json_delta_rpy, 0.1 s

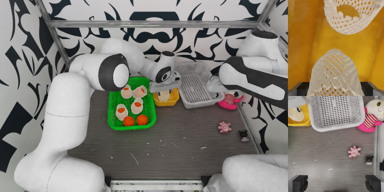R 325 -304 322, -2 -1 -100, 1 -100 1, 78. L 539 -77 75, -12 -3 -99, 26 -97 0, 63. Camera -103 67 858, 62 -1 -79, -1 -100 1

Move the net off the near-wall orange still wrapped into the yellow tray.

{"left": {"rotation": {"roll": 0.0, "pitch": -0.1, "yaw": -0.2}, "grip": 1.00}}
